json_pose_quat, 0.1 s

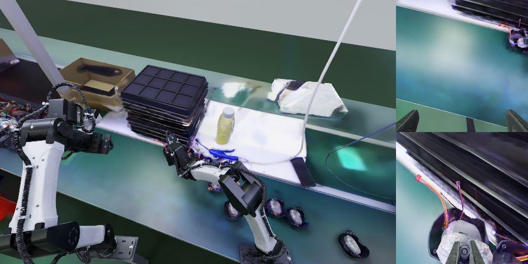R 424 109 75, 77 38 -51, 46 -89 2, 11. L 276 351 292, 47 -1 -88, -2 -100 0, 94. Camera -100 -23 844, 65 1 -76, 5 -100 3
{"right": {"position": [0.424, 0.109, 0.075], "rotation": [0.108, -0.843, -0.209, -0.484], "gripper": 0.011}, "left": {"position": [0.276, 0.351, 0.292], "rotation": [0.004, 0.970, -0.010, 0.244], "gripper": 0.094}}

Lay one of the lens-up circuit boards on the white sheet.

{"right": {"position": [0.398, 0.038, 0.107], "rotation": [0.093, -0.846, -0.160, -0.499], "gripper": 0.000}}
